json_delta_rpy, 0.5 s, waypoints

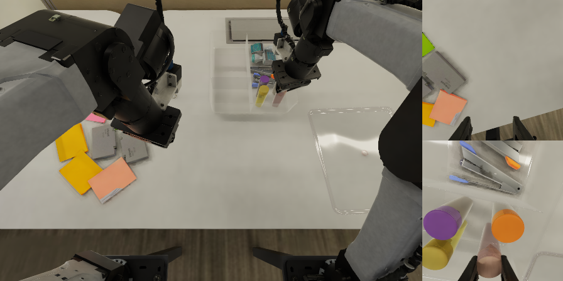R 447 -166 80, 14 3 -99, 23 -97 0, 25. L 268 130 162, 15 -5 -99, -35 -94 0, 43. Camera 82 27 541, 41 1 -91, 0 -100 -1

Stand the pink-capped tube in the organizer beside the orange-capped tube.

{"right": {"position": {"x": 0.4, "y": -3.6, "z": -2.0}, "rotation": {"roll": -0.4, "pitch": 0.0, "yaw": -0.4}, "grip": 0.48}, "left": {"position": {"x": -0.5, "y": 1.1, "z": 0.4}, "rotation": {"roll": 0.0, "pitch": 0.1, "yaw": -0.2}, "grip": 0.47}}
